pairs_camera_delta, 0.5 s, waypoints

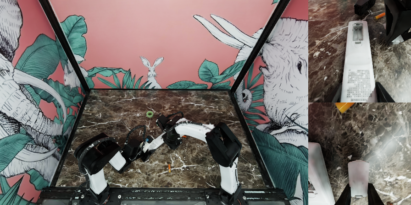R 99 257 917, 2 63 77, 65 58 -49, 23. L -18 268 927, 65 -8 76, 64 60 -48, 48. Camera 903, 0 -63 -77

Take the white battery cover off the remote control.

R: position x=-1 y=+10 z=+13 rotation rx=+0.3 ry=+0.3 rz=+0.7 grip=-6 | L: position x=-2 y=+6 z=+4 rotation rx=-1.6 ry=-1.0 rz=+0.6 grip=-44
